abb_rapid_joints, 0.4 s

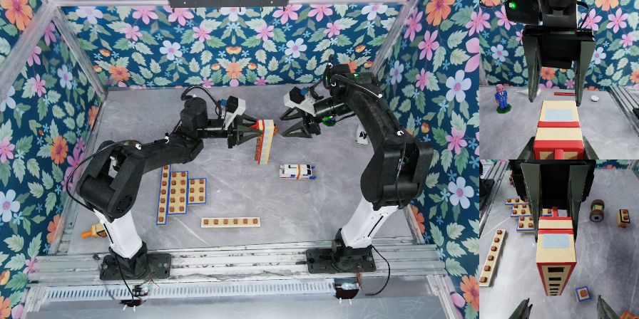R joints 3 100 95 -75 -58 -82, 336 -143 257, 1 84 -54, 100 0 1, 55. L joints -32 103 61 41 57 0, 330 -62 258, 2 -100 -3, -100 -2 3, 32. Camera -148 10 877, 51 -2 -86, -3 -100 1
T_ROB_R: MoveAbsJ [2.7,100.3,94.7,-75.0,-57.5,-81.9], vmax, fine, tool0;
T_ROB_R: g_MoveTo 54.6;
T_ROB_L: MoveAbsJ [-31.6,103.4,61.3,41.4,57.0,-0.2], vmax, fine, tool0;
T_ROB_L: g_MoveTo 32.0;

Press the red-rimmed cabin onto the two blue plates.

T_ROB_R: MoveAbsJ [3.4,99.1,94.9,-76.1,-59.5,-81.4], vmax, fine, tool0;
T_ROB_R: g_MoveTo 53.7;
T_ROB_L: MoveAbsJ [-31.4,104.5,60.1,45.5,57.6,0.1], vmax, fine, tool0;
T_ROB_L: g_MoveTo 0.0;
